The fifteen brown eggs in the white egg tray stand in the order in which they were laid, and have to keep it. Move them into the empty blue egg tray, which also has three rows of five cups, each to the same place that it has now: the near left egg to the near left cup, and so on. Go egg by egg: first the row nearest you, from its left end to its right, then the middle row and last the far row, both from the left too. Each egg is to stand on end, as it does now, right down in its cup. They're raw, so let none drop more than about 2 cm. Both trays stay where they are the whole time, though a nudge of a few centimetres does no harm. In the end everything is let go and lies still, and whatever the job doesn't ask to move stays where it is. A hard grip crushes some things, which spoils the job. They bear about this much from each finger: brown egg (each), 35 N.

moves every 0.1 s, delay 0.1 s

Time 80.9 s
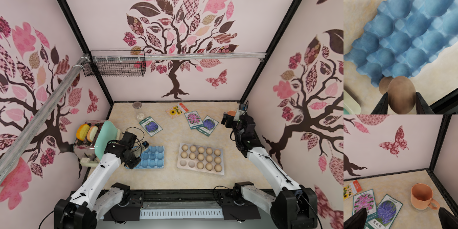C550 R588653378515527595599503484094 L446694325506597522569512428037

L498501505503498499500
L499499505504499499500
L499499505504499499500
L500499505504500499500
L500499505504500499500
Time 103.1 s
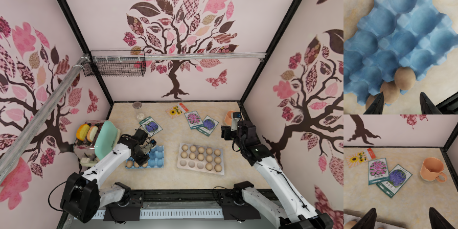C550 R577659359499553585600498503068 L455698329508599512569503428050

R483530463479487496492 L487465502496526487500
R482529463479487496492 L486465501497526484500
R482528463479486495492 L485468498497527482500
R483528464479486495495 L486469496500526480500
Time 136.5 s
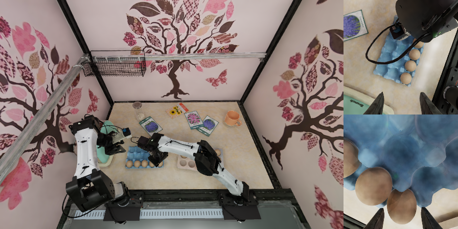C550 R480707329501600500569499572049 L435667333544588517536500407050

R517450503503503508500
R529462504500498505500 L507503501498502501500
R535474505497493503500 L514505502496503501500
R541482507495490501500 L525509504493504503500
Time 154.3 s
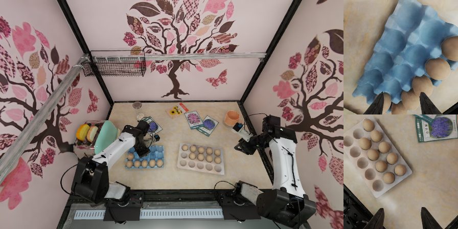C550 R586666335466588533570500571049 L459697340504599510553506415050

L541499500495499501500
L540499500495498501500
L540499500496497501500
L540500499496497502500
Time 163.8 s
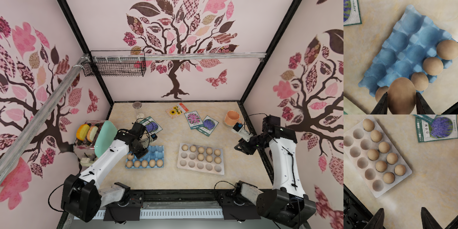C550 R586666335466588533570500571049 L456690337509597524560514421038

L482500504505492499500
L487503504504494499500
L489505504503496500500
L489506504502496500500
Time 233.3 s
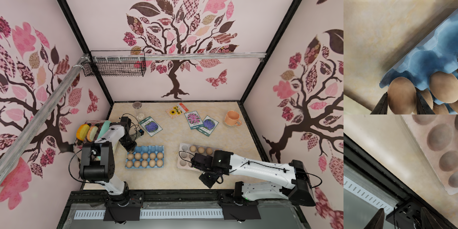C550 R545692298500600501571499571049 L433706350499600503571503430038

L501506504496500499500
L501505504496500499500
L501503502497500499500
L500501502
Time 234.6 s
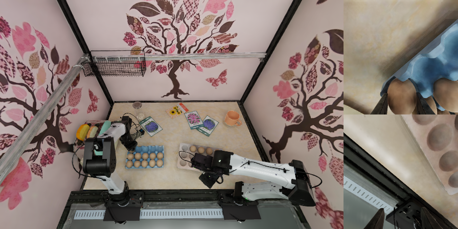C550 R545692298500600501571499571049 L433709352500600499571499430038

hold
hold
L500500500500500501514
L500500500500500500512
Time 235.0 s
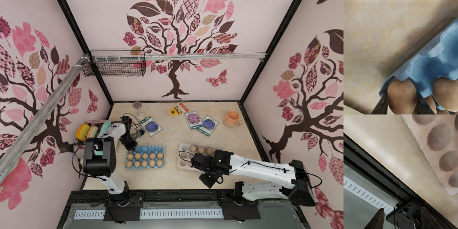C550 R545692298500600501571499571049 L433709351500600498571499430040

L500500500500500500507
hold
L500491499504500501500
L500483499507500501500
L507471499512502501500
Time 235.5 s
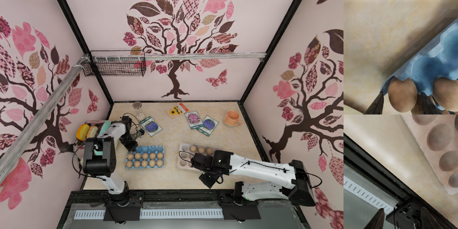C550 R545692298500600501571499571049 L433708351500600499571499430050

L514463498516505501500
L526471495512509500500
L537483494506512500500
L542496494499510499500
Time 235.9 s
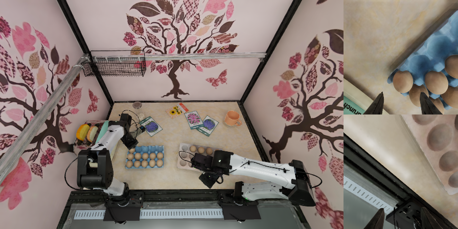C550 R545692298500600501571499571049 L438697353501599514566510426050

L543501495495506499500
L542500499494503500500
L543499502494501500500
L543499501494500500500
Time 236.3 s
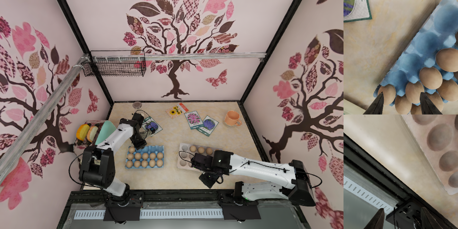C550 R545692298500600501571499571049 L452697352502600509557506418050

L543499499494499501500
L543500498494498502500
L543500497494498502500
L542500497494497502500
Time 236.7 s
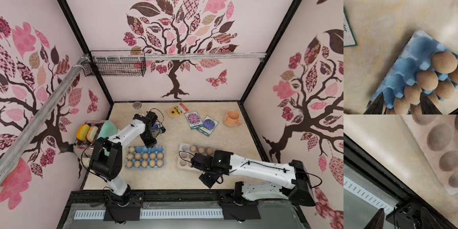C550 R545692298500600501571499571049 L467697353501600503553502416050

L541500497495496503500
L541500496495496503500
L542500495496496503500
L541500495496495503500
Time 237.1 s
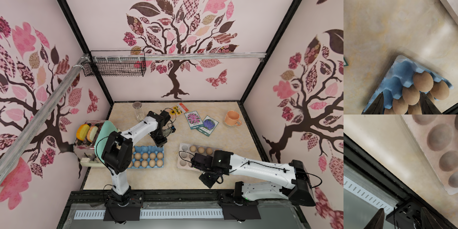C550 R545692298500600501571499571049 L481697353500600499553499415050

L541501495497495503500
L540501495498494503500
L540501495498494503500
L540501495498493502500
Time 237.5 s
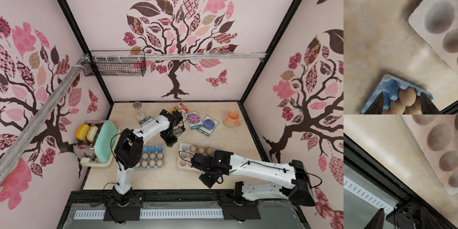C550 R545692298500600501571499571049 L496697353498600497554499416050

L540501495499493502500
L540502494499492502500
L540502494500492501500
L540502494500493500500
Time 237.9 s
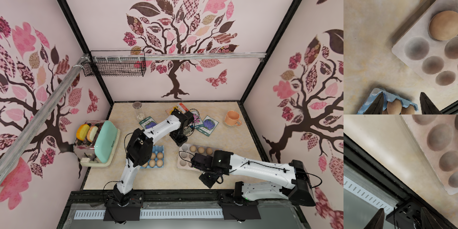C550 R545692298500600501571499571049 L510696354499600498557499418050

L539503494501494500500
L526503494500495500500
L523504494501497500500
L520504494501499499500
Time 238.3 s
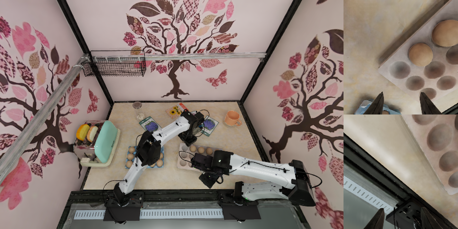C550 R545692298500600501571499571049 L523696353501600500559500419050

L524503497502501498500
L519504496
L516507496
L512510496500500500500
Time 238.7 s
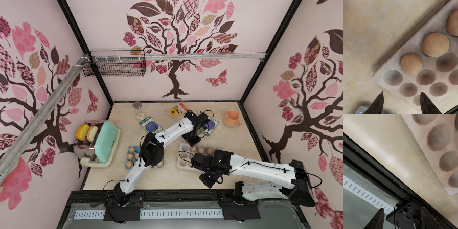C550 R545692298500600501571499571049 L528696353504600502558500418050

L512511497
L511511497500500500500
L513510497
L513509497501501500500
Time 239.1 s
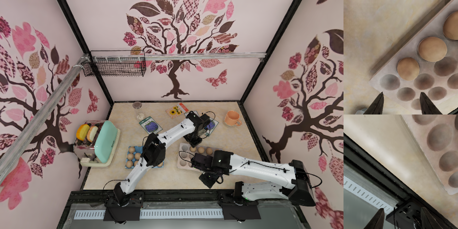C550 R545692298500600501571499571049 L531698353503600502557500418050

L514509498
L512508498
L507507497
L503505496
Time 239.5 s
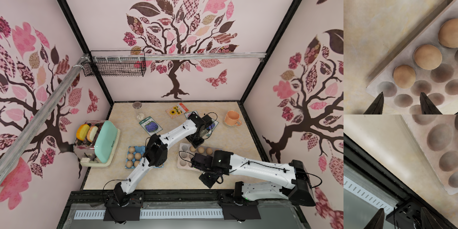C550 R545692298500600501571499571049 L534700353504600503556500417050

L503504496
L503504496
L503504496
L503504497
L502504498
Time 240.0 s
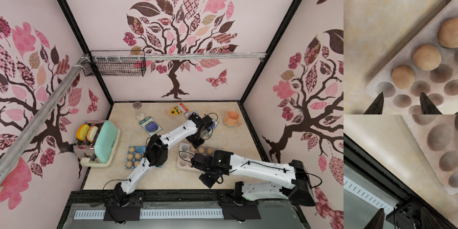C550 R545692298500600501571499571049 L534700352504600502556500417050

L501503500
L500502501
hold
hold
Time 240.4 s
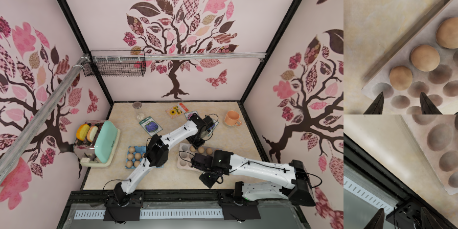C550 R545692298500600501571499571049 L535701352503600502556500417050

hold
L500507501499500500500
L500512501499500501500
L500515501
L499517500498500503500
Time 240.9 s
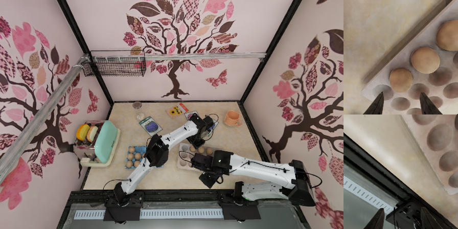C550 R545692298500600501571499571049 L535702352504600502556500417050

L499515500498500503500
L499513500498500503500
L499508500
L499505501
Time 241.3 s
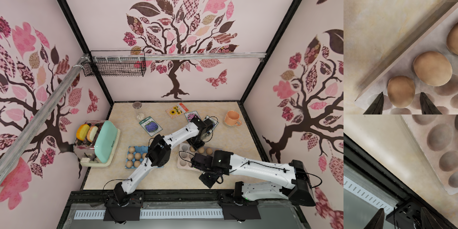C550 R545692298500600501571499571049 L535708352501600500556499417050

L499502500499500501500
L499503500
L498503500
L497502499
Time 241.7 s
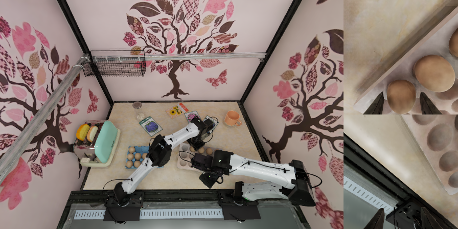C550 R545692298500600501571499571049 L535709352500600500556499417050

L497499499
L497499499
L497499499
L497499499
L498499499
L498499498
L498499499
hold
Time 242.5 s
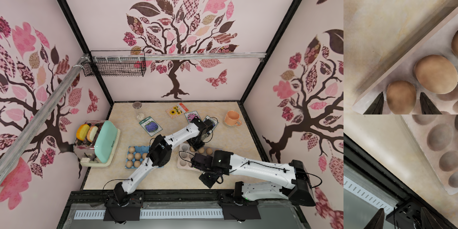C550 R545692298500600501571499571049 L535710352500600499556499417050

hold
hold
hold
L500499500500500500495
L500499501500500500495
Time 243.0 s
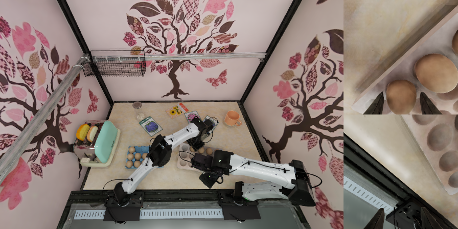C550 R545692298500600501571499571049 L535710352499600499556499417049

L500499501500500500492
L501499501500500499492
L502499501501500499492
L502499501501501499494
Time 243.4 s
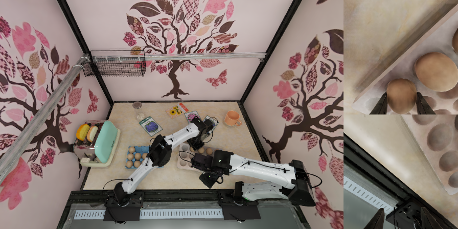C550 R545692298500600501571499571049 L535709352499600498556499417039

L501499501501500499495
L501499501
L501493501
L501486500502500498506
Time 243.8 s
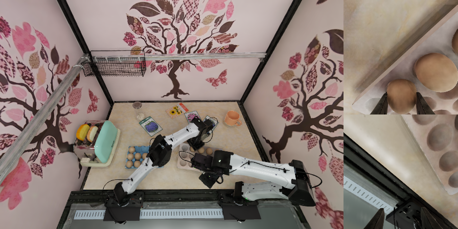C550 R545692298500600501571499571049 L535709352499600499556499417038

L500473500503500495500
L500460500505500493500
L499446500507500491500
L500436501509500489500
L489441501507500491500
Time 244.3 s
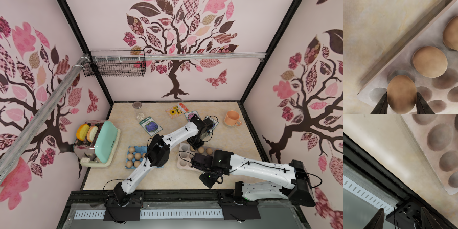C550 R545692298500600501571499571049 L534702351503600501556500417038

L478450500505499494500
L466467500503500498500
L458478503502502499500
L455486504502503499500
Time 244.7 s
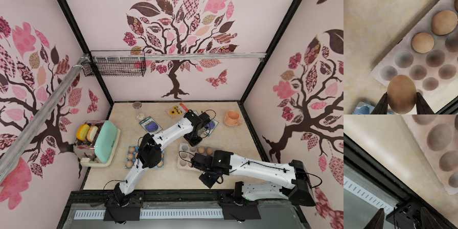C550 R545692298500600501571499571049 L528690350507600504557500418038

L457488505503505498500
L460488505504505497500
L462489505505506497500
L462489505505505496500
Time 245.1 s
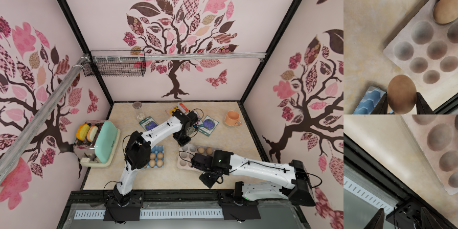C550 R545692298500600501571499571049 L512690350503600503555500417038

L461490505506505496500
L460491505506504496500
L460491504507504496500
L460492504508503496500
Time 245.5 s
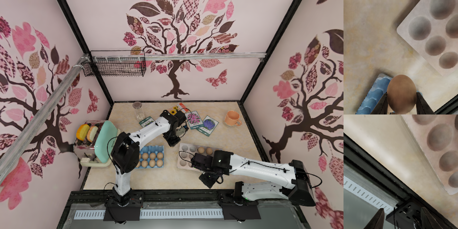C550 R545692298500600501571499571049 L497690350504600504554501416038

L460493504508503496500
L460493505509502496500
L460493505509502496500
L460494505510501497500
